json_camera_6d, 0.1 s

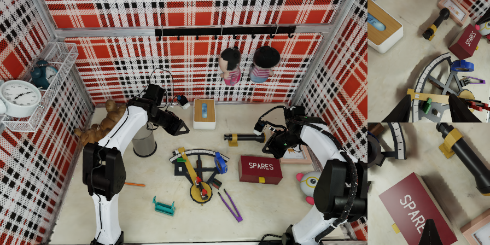R 337 116 886, -34 42 84, 62 -57 54, 0. L -2 24 883, 71 34 62, 49 40 -78, 46. Camera 898, -1 -64 -77
{"right": {"position": [0.337, 0.116, 0.886], "rotation": [-0.705, -0.706, 0.071, 0.622, -0.567, 0.539], "gripper": 0.000}, "left": {"position": [-0.002, 0.024, 0.883], "rotation": [0.512, -0.851, -0.118, 0.488, 0.401, -0.775], "gripper": 0.046}}

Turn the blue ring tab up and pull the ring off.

{"right": {"position": [0.341, 0.108, 0.883], "rotation": [-0.709, -0.702, 0.063, 0.630, -0.591, 0.505], "gripper": 0.000}, "left": {"position": [0.056, 0.066, 0.874], "rotation": [0.555, -0.832, -0.021, 0.325, 0.239, -0.915], "gripper": 0.046}}
